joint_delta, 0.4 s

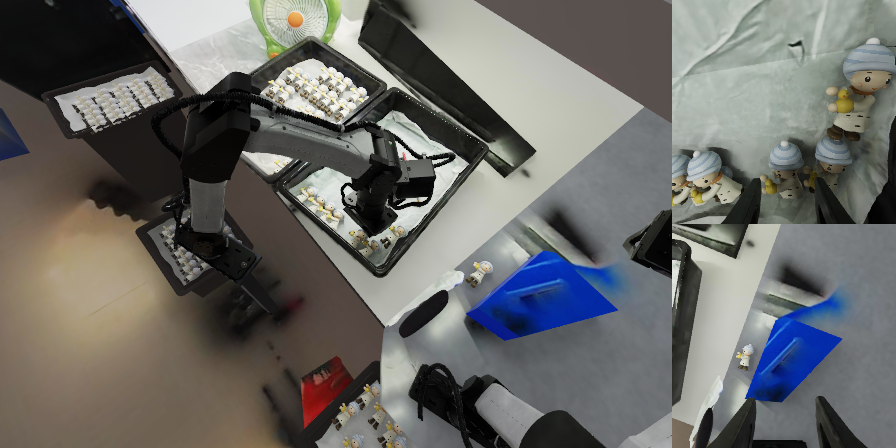R joints -13 77 99 -85 -7 -11, 272 -352 314, 46 1 -89, 0 -100 -1, 43. L joints -53 110 81 -61 1 -33, 213 29 64, -2 -1 -100, -33 -94 1, 39. Camera -84 -76 715, 37 23 -90, 53 -85 0

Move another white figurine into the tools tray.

R500500500500500500499 L498505483521487493501
